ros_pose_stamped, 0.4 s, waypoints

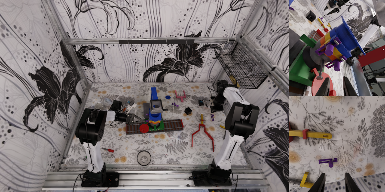R 413 -418 87, 10 -3 -99, 98 -14 11, 34. L 312 84 122, -13 -98 -13, -59 -3 80, 23. Camera -129 58 897, 64 0 -77, -1 -100 -1
right_pose: {position: {x: 0.4126, y: -0.4179, z: 0.0872}, orientation: {x: 0.754, y: 0.655, z: 0.029, w: 0.046}}
right_gripper: {position: 0.0339}
left_pose: {position: {x: 0.3118, y: 0.0835, z: 0.1219}, orientation: {x: 0.698, y: -0.277, z: 0.161, w: 0.641}}
left_gripper: {position: 0.0228}

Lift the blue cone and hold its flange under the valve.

right_pose: {position: {x: 0.4024, y: -0.4378, z: 0.0672}, orientation: {x: 0.743, y: 0.668, z: -0.033, w: 0.038}}
right_gripper: {position: 0.0334}
left_pose: {position: {x: 0.3114, y: 0.0836, z: 0.1216}, orientation: {x: 0.698, y: -0.280, z: 0.163, w: 0.639}}
left_gripper: {position: 0.0230}
